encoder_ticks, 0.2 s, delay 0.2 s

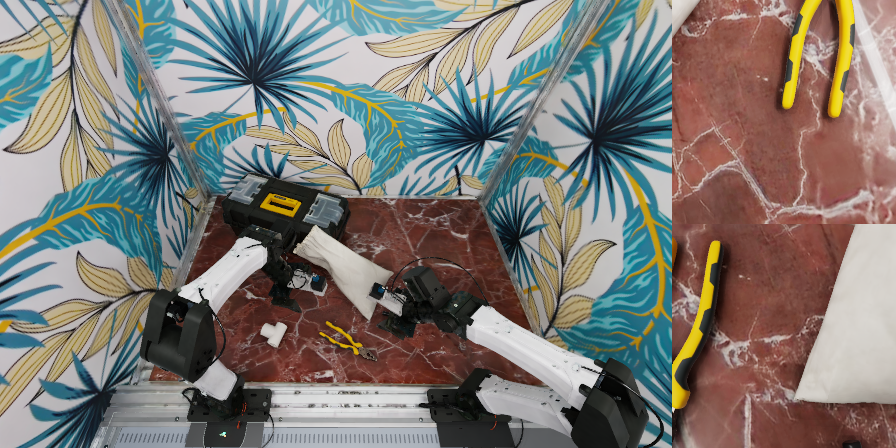R joints 39 63 41 -34 -13 -24, 195 -95 112, 25 52 -82, 92 -39 3, 65. L joints -21 91 72 -70 30 89, 233 125 132, -17 -46 -87, -94 33 1, 74. Camera -104 48 868, 63 -1 -78, 0 -100 2
2492,2769,2512,1661,1895,1771,65,1812,3081,2865,1257,2388,3055,74

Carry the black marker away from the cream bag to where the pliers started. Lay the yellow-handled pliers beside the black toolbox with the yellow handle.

2105,2814,2574,1383,1734,1268,66,1696,3080,2864,1259,2387,3052,74
